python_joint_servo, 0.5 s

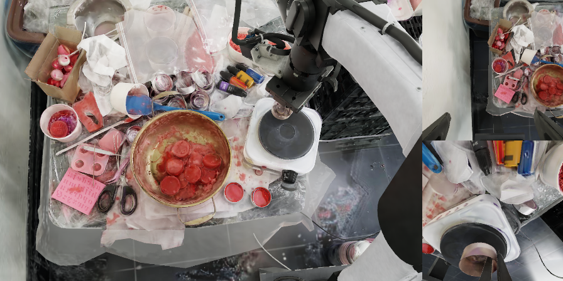R joints 8 111 88 -70 3 -36, 350 -189 93, -4 -4 -100, 70 -72 0, 4. L joints 13 78 99 -84 7 11, 277 273 317, 47 -2 -88, -1 -100 2, 92. Camera 106 6 678, 29 -8 -95, -9 -99 5
right.servo_j([0.132, 1.935, 1.536, -1.218, 0.047, -0.630])
right.gripper.move(0.004)
left.servo_j([0.224, 1.358, 1.725, -1.472, 0.129, 0.199])
left.gripper.move(0.092)

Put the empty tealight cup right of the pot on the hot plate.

right.servo_j([0.108, 1.937, 1.473, -1.177, 0.040, -0.580])
right.gripper.move(0.000)
